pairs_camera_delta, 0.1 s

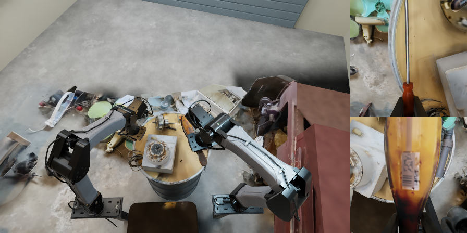R 87 111 796, -16 33 93, 94 -25 25, 31. L -185 95 957, 1 41 91, 91 38 -18, 13. Camera 925, -2 -52 -86

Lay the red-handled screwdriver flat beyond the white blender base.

R: position x=-19 y=-2 z=-11 rotation rx=+1.2 ry=+2.1 rz=+0.9 grip=-31 | L: position x=+14 y=-5 z=+16 rotation rx=+4.7 ry=+4.1 rz=-1.5 grip=-13
